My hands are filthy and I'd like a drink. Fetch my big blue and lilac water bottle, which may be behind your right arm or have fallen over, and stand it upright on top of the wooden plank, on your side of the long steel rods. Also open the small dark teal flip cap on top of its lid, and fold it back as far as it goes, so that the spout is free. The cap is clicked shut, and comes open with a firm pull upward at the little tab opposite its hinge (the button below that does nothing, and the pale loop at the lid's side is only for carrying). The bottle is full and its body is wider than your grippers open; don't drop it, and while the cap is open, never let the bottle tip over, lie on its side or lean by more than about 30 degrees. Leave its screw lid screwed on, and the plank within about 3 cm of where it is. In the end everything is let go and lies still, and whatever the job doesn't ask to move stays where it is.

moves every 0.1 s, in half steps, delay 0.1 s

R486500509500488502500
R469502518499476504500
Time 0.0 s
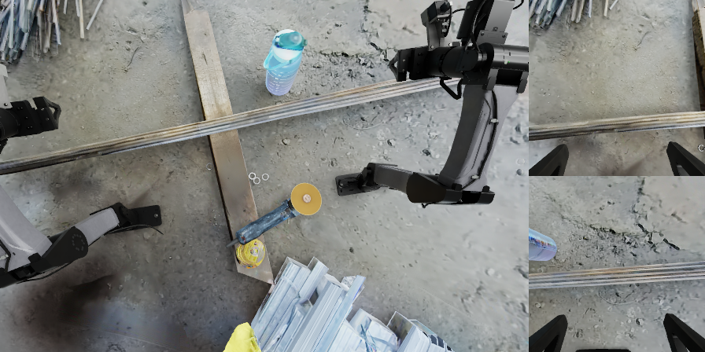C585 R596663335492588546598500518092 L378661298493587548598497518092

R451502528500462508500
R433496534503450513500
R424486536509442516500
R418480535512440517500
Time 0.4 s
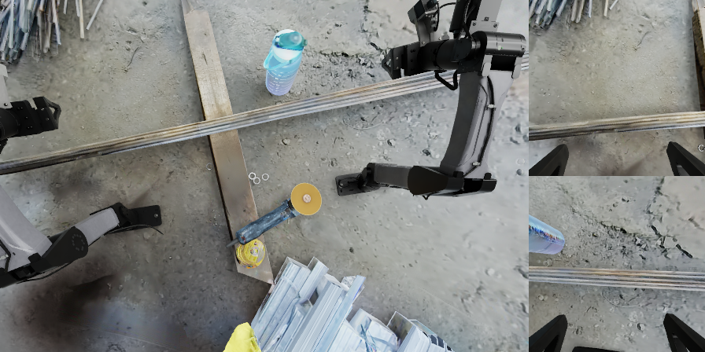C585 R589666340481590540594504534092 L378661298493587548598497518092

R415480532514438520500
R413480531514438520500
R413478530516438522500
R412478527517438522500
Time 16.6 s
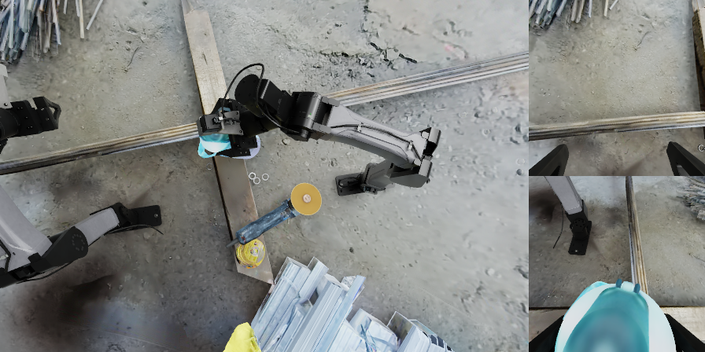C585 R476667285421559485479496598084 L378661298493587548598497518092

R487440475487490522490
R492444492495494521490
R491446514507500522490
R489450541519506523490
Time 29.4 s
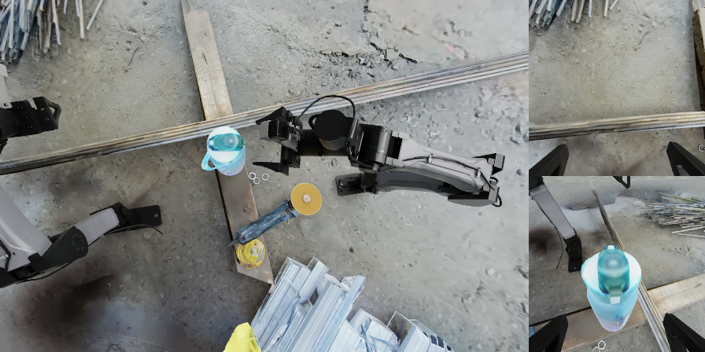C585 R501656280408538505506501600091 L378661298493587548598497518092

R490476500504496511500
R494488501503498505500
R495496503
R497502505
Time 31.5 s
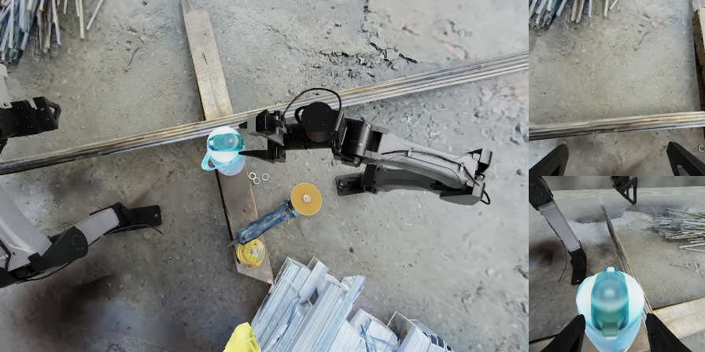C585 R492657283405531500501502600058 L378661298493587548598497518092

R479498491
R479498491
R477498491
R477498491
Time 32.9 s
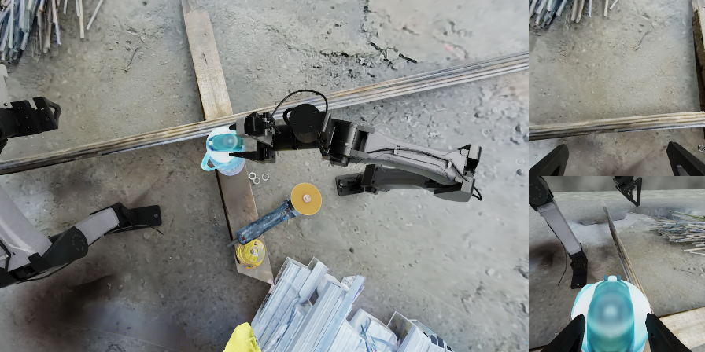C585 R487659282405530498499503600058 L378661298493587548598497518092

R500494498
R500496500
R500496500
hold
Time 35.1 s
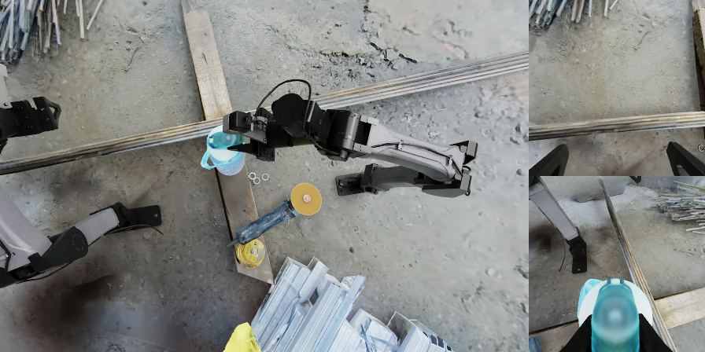C585 R485656282415553499501504600037 L378661298493587548598497518092

R505496497503496486490
R509498496503496495490
R505498495
R503498495
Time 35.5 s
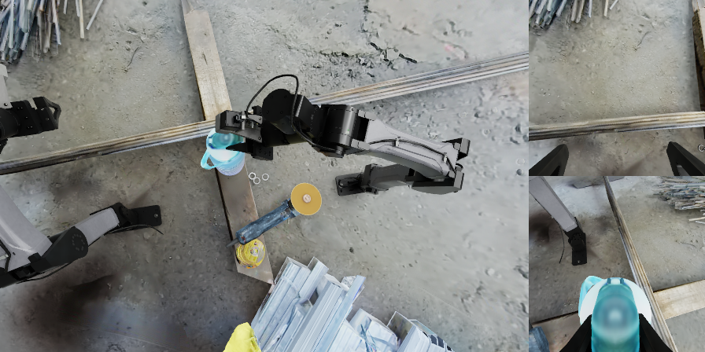C585 R486655282418557498501504600037 L378661298493587548598497518092

R501498496
R501498496
hold
hold
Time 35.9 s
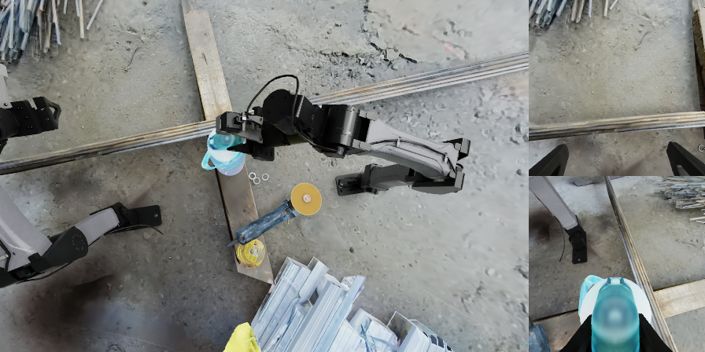C585 R486655282419558498500503600037 L378661298493587548598497518092

R498500500500498500519
R498500500502498502519
R498500500502498502518
R500506500
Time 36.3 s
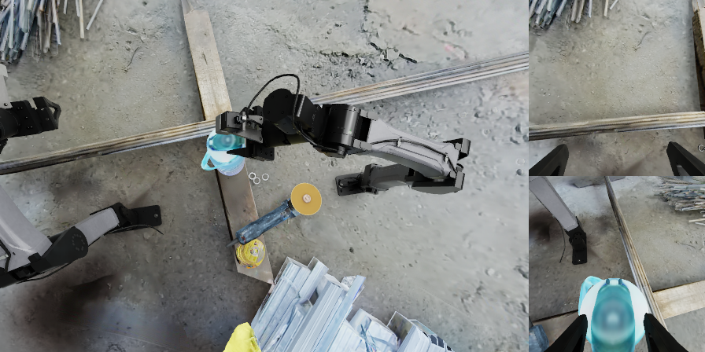C585 R486654282418557498500503600055 L378661298493587548598497518092

R500510500
R500510500
R515504499
R527498500
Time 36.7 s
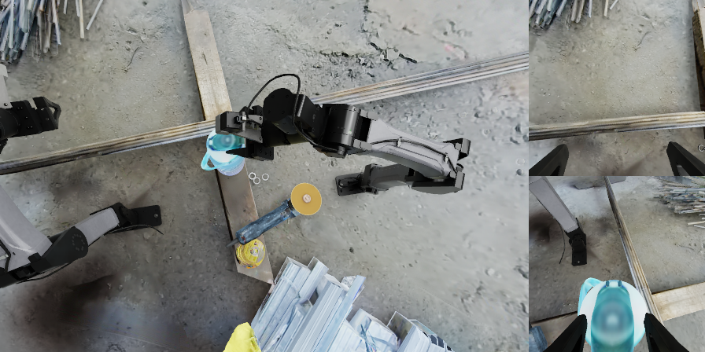C585 R486654282417556498499502600055 L378661298493587548598497518092

R535492498
R544486496
R548486497
R544494498495500493500
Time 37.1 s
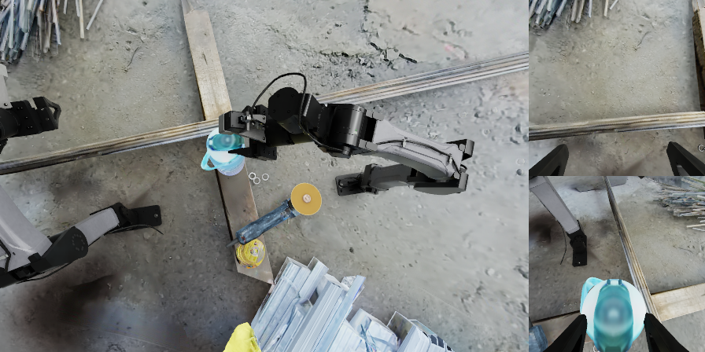C585 R488651282416555498499501600055 L378661298493587548598497518092

R540502497496500491500
R535506498496500491500
R538498496495498493500
R540492497497500495500
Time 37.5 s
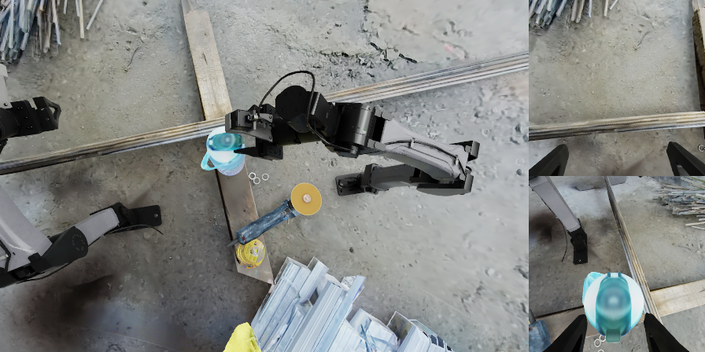C585 R490651282417556498499501600055 L378661298493587548598497518092

R538492496
R530494495
R526498496
R521502497497498493500
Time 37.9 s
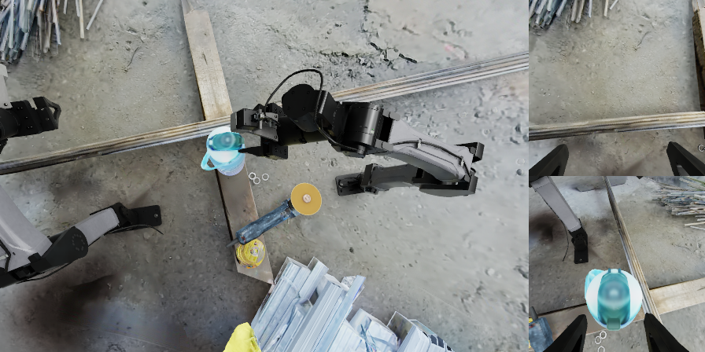C585 R493649282417555498499501600055 L378661298493587548598497518092

R521502497497498493500
R521502497497500495500
R517496498
R513492497
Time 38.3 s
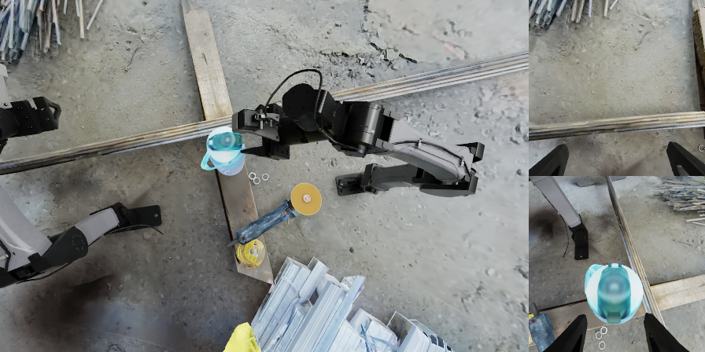C585 R494650282418558498499502600055 L378661298493587548598497518092

R506494499
hold
hold
hold
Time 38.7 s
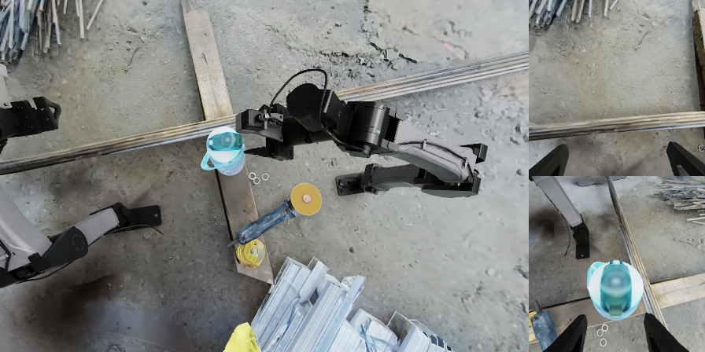C585 R496650281418558497498502600055 L378661298493587548598497518092

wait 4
R502508500499500512460
R506516499499502522460
R512526501498502536462
R508518500499502549483
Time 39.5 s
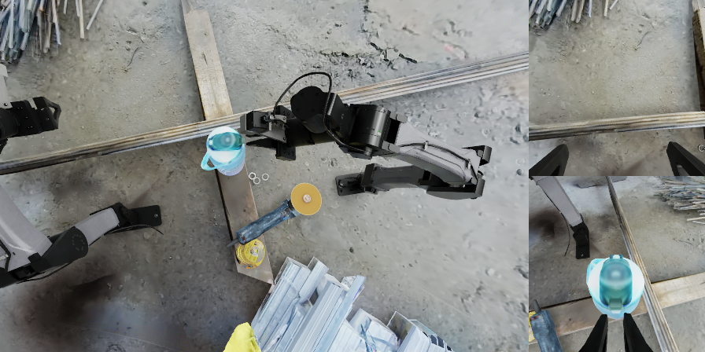C585 R498653281417555497499503600010 L378661298493587548598497518092

R499508504501502560500
R493498503501502566500
R470486504502502554500
R452474503503502542500
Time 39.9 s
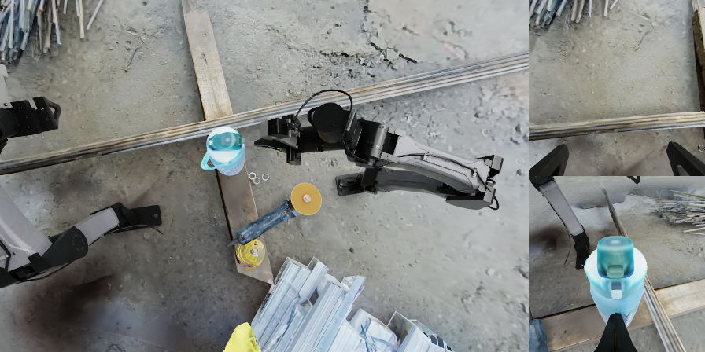C585 R501662281408538498500505600000 L378661298493587548598497518092

R444458504504500530500
R446472504502500517500
R451470499500500508500
R453448498502502509500
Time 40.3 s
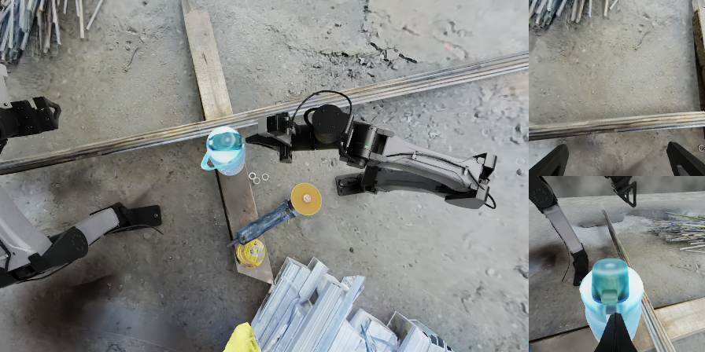C585 R495658282404527499500504600000 L378661298493587548598497518092

R453436500502502509500
R451444499
R444470502
R438486502497504493500
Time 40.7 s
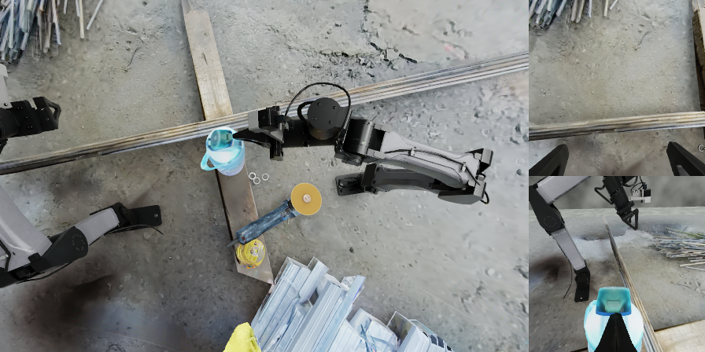C585 R488644282402519497498502600000 L378661298493587548598497518092

R440504503498506491500
R444514504498506491500
R454520504498506491500
R460524503498506489500
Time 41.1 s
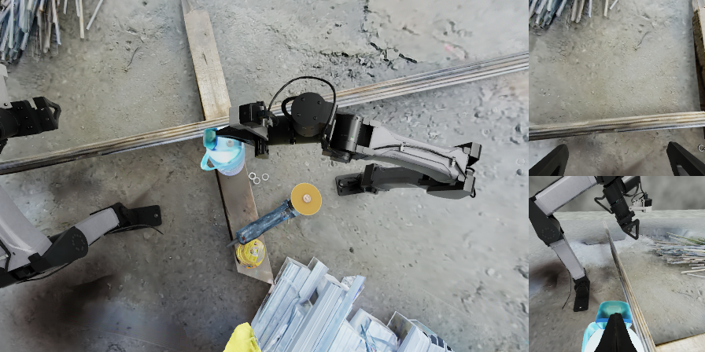C585 R480640282402519497498502600000 L378661298493587548598497518092

R465528502498506489500
R467530503498506491500
R469528501497504493500
R469524501497504493500
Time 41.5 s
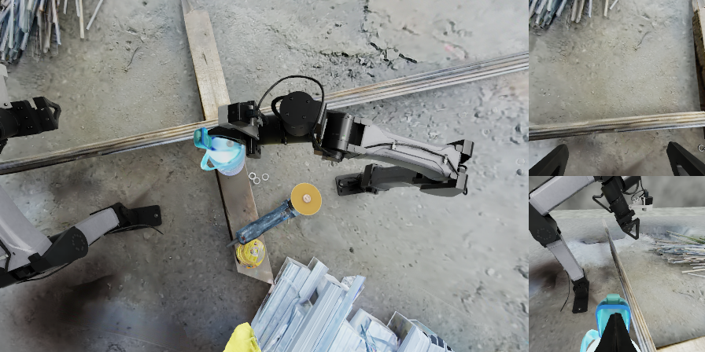C585 R477641282402521498498503600000 L378661298493587548598497518092

R467520501499504496500
R469518499499504496500
R476520499499504496500
R482520500499504496500
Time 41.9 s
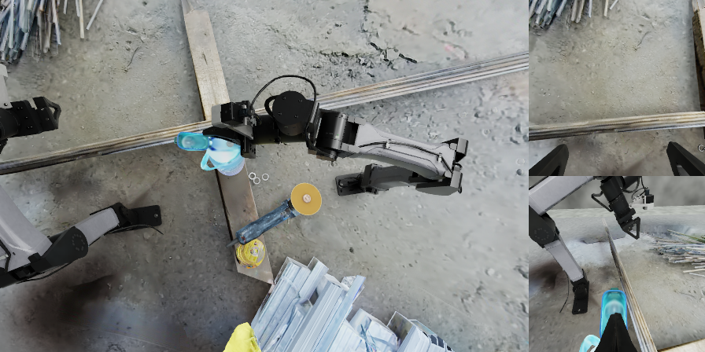C585 R475641282402522497498503600000 L378661298493587548598497518092

R484518500499504496500
R485518501499504496500
R485518501499504496500
R487520501
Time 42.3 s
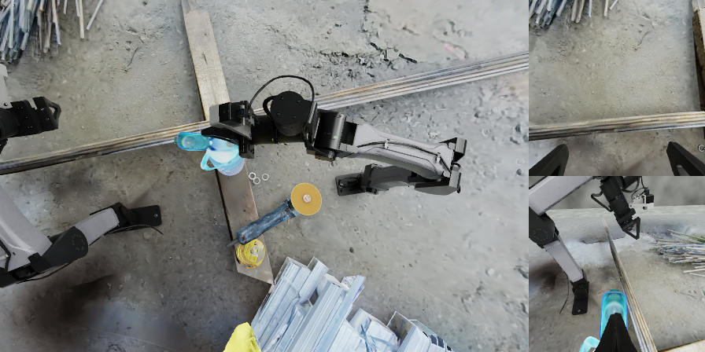C585 R474641282402522498498503600000 L378661298493587548598497518092

R491514502
R496506501
hold
hold
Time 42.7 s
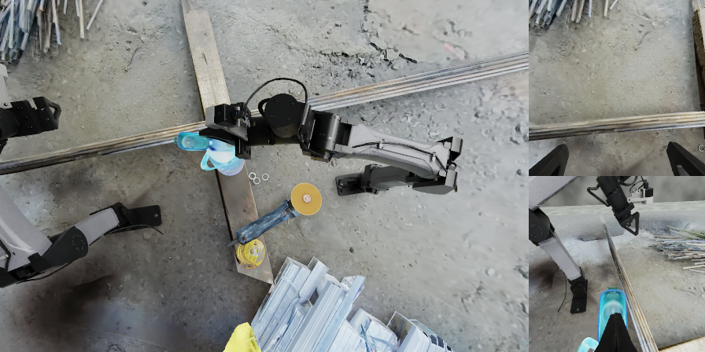C585 R473644282403524499500504600000 L378661298493587548598497518092

R527494500500500500540
R555490500500500500540
R584488501500500500540
R607486498502500500540
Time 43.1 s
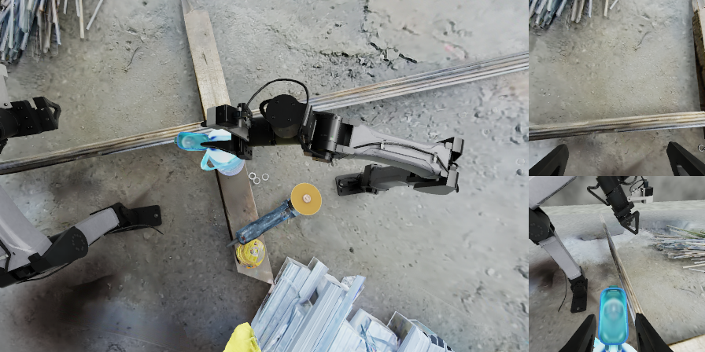C585 R476644281403525499500504600045 L378661298493587548598497518092

R600484500502500502540
R598496500500498500527
R595512497500494498511
R591524496499494494500
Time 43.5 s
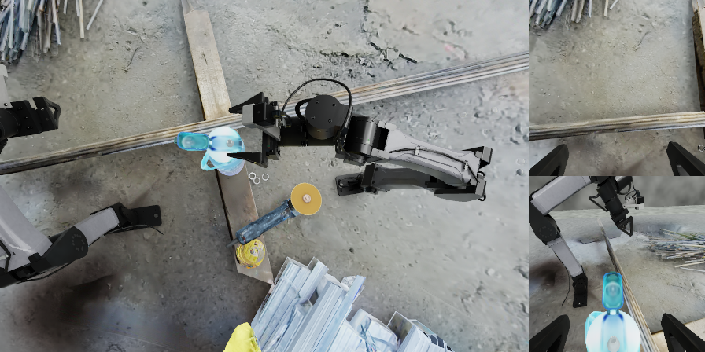C585 R489639282402521502503503600089 L378661298493587548598497518092

R590520492501492496500
R582516490501492496500
R573518488501492496500
R560520489501492496500
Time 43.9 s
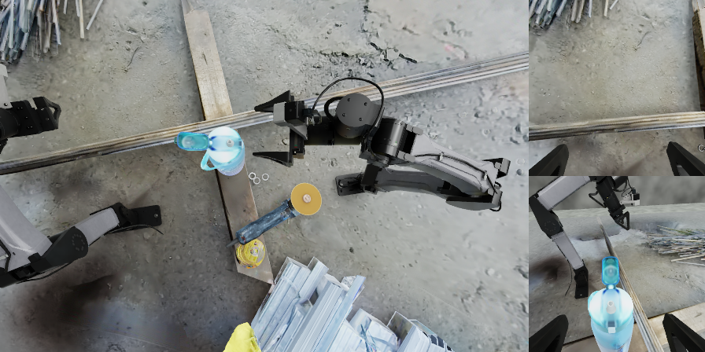C585 R502640283402521503504504600091 L378661298493587548598497518092

R550522489501492494500
R543524489501492494500
R540522488501492494500
R536522488501492496500
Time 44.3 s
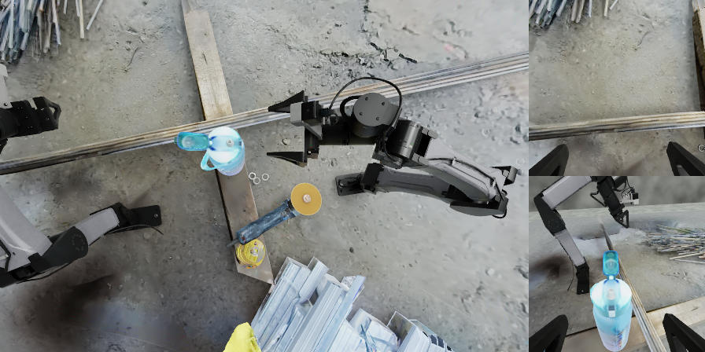C585 R508640283402521502503504600091 L378661298493587548598497518092

R533520489503492497500
R531520489503492497500
R531518491503494497500
R529518490501494496500
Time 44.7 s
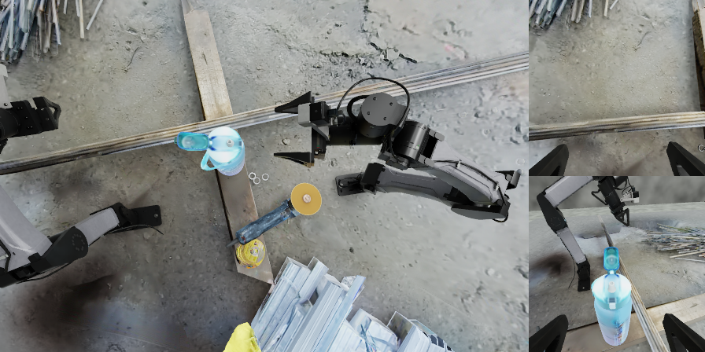C585 R511641283402522502503504600091 L378661298493587548598497518092

R523518491501494496500
R517518489501494496500
R514518491501494496500
R512518491503494497500
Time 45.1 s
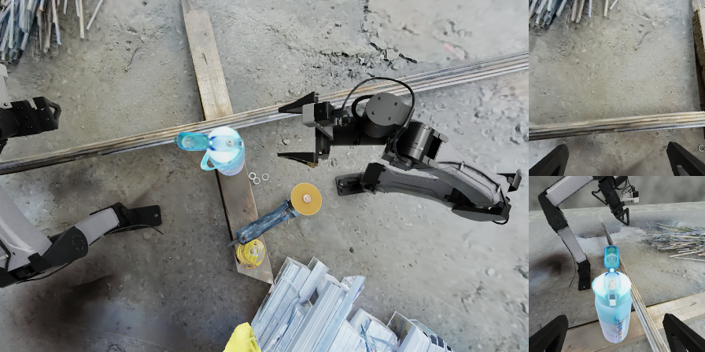C585 R513641283402522502503505600091 L378661298493587548598497518092

R512518491503494497500
R512512492502494498500
R507506495
R503502497
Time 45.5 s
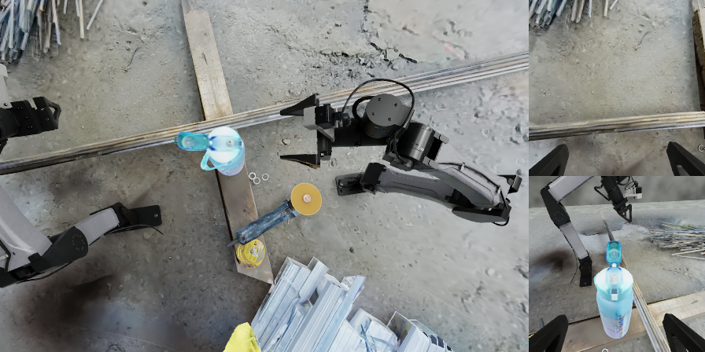C585 R514642282403523500501504600091 L378661298493587548598497518092

hold
hold
hold
hold
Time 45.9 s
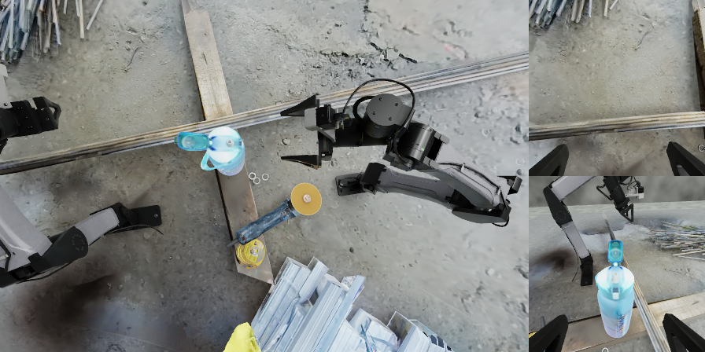C585 R514643282403523499499504600091 L378661298493587548598497518092

hold
hold
hold
hold
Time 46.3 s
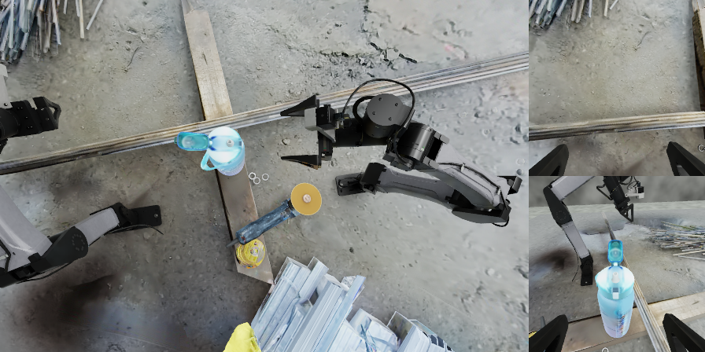C585 R514643282403523499499504600091 L378661298493587548598497518092

hold
hold
hold
hold
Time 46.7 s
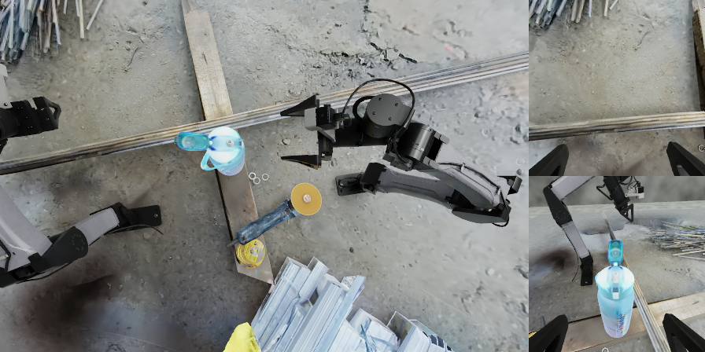C585 R514643282403523499499504600091 L378661298493587548598497518092

hold
hold
hold
hold
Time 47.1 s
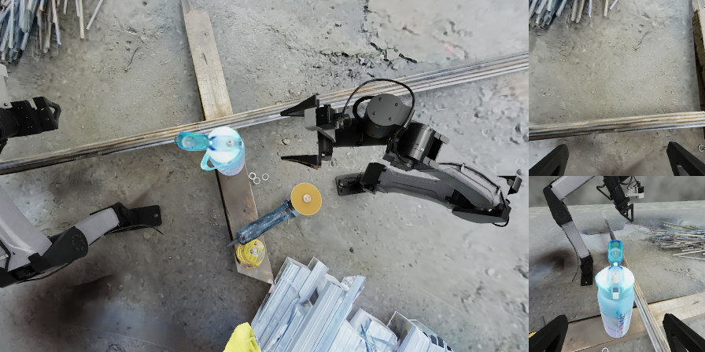C585 R514643282403523499499504600091 L378661298493587548598497518092

done
